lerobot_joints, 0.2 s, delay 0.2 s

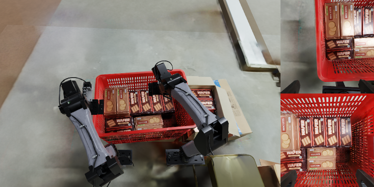R joints 26 87 80 -59 9 22, 327 -63 734, 41 4 -91, 5 -100 -2, 92. L joints 29 64 76 -81 10 25, 202 283 781, 37 2 -93, 5 -100 0, 92. Camera -104 46 1480, 48 0 -88, -1 -100 0
{"right_j1.pos": 26.2, "right_j2.pos": 87.3, "right_j3.pos": 80.3, "right_j4.pos": -59.3, "right_j5.pos": 8.9, "right_j6.pos": 21.8, "right_grip.pos": 100, "left_j1.pos": 28.6, "left_j2.pos": 64.3, "left_j3.pos": 75.7, "left_j4.pos": -81.2, "left_j5.pos": 9.9, "left_j6.pos": 24.5, "left_grip.pos": 100}

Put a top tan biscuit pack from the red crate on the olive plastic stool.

{"right_j1.pos": 32.8, "right_j2.pos": 96.6, "right_j3.pos": 82.5, "right_j4.pos": -53.8, "right_j5.pos": 12.6, "right_j6.pos": 29.0, "right_grip.pos": 100, "left_j1.pos": 33.4, "left_j2.pos": 60.9, "left_j3.pos": 70.7, "left_j4.pos": -80.7, "left_j5.pos": 12.2, "left_j6.pos": 30.7, "left_grip.pos": 100}
